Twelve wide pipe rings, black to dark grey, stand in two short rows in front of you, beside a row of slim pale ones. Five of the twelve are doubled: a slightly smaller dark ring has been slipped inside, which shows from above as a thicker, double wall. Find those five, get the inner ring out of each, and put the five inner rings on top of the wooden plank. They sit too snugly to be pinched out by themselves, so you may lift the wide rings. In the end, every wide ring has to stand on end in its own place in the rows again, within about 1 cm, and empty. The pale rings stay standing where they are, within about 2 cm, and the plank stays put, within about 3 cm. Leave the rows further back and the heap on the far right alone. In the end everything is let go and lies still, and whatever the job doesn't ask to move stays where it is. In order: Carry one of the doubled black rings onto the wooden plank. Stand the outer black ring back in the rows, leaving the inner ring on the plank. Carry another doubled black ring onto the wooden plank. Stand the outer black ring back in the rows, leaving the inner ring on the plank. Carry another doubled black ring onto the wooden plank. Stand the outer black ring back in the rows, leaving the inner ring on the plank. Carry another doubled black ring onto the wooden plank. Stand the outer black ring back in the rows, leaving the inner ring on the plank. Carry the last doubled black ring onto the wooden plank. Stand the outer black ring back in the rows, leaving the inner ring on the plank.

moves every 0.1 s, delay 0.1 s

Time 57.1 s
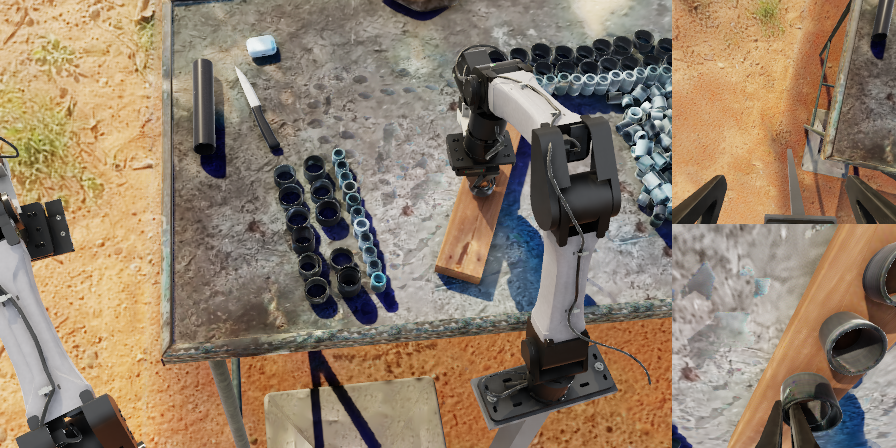C559 R557805448501600500600500509007 L399744386485588545595500530092

R499502501
R500502501
hold
hold
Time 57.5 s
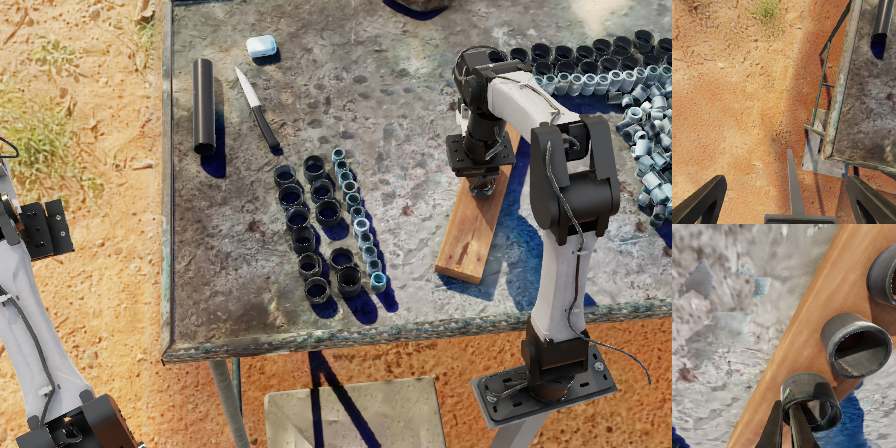C559 R557806448501600499600499510007 L399744386485588545595500530092

hold
hold
hold
R500500500501500500514
R500500500501500500509
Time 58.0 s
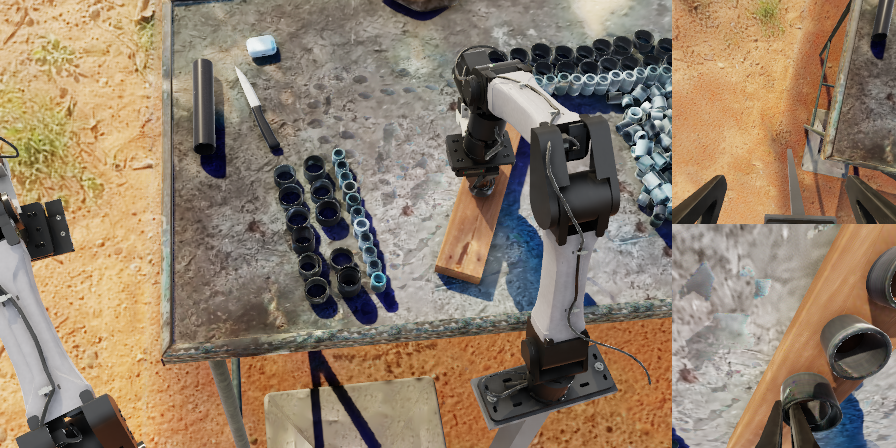C559 R557806448501600499599500510009 L399744386485588545595500530092

hold
hold
hold
R500500498
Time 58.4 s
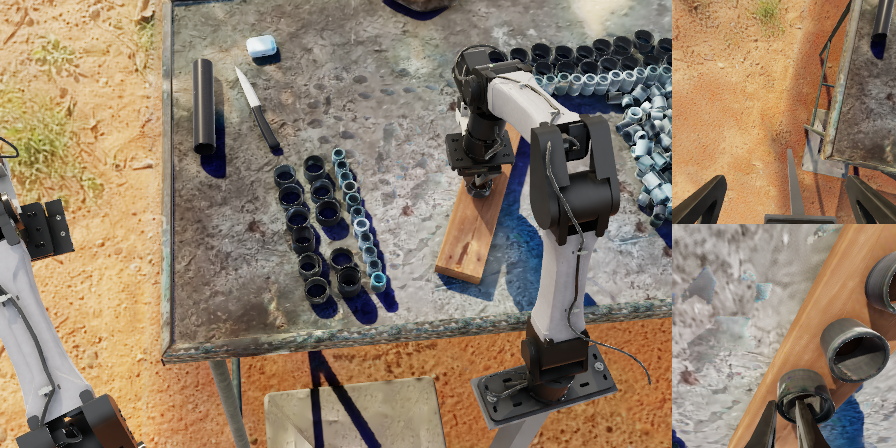C559 R557806449500600500599500510016 L399744386485588545595500530092

hold
R500493500502500501500
R500486502504500501500
R500479503506500502500
R500472504509500502500
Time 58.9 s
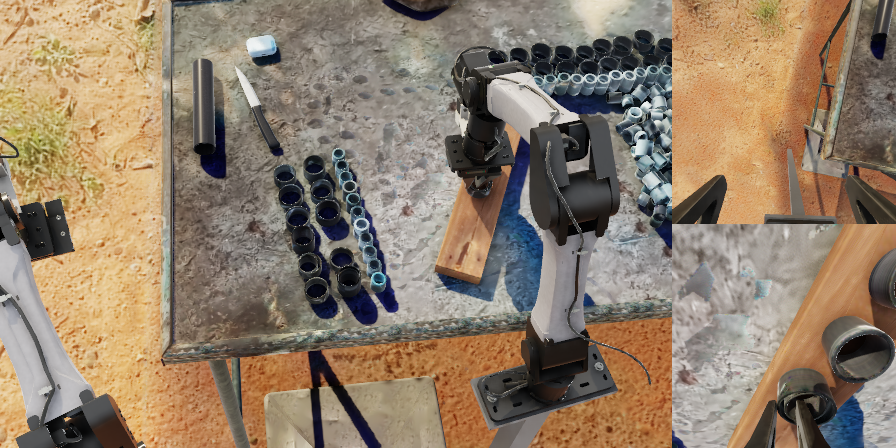C559 R557806448501600500599499510016 L399744386485588545595500530092

R503471504509500502500
R506475504508500502500
R511488503505500501540
R514497502502500500540
